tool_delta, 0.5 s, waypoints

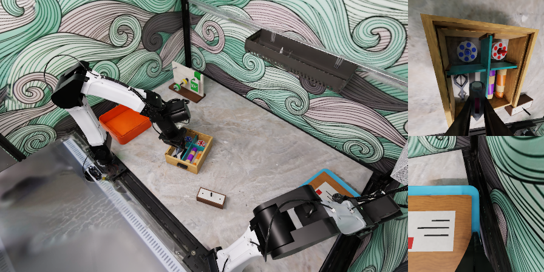R 489 739 269, 51 79 35, 56 1 -83, 0. L -100 747 564, 30 95 -1, 88 -28 -39, 22. Camera 821, 0 77 64, 100 0 0

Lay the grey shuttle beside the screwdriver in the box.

R514503497500504500500 L500500500500500500489
